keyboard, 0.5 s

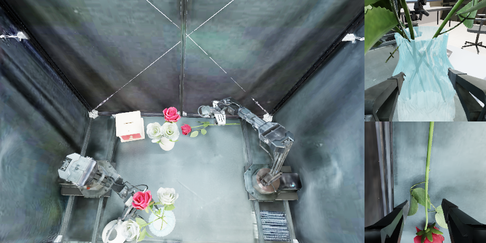R 218 1057 529, -21 98 -3, 13 0 -99, 43. L -120 1004 -6, 80 2 -61, -61 1 -80, 61. Camera 1149, 2 90 44, 100 -2 0

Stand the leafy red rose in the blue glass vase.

R> f1
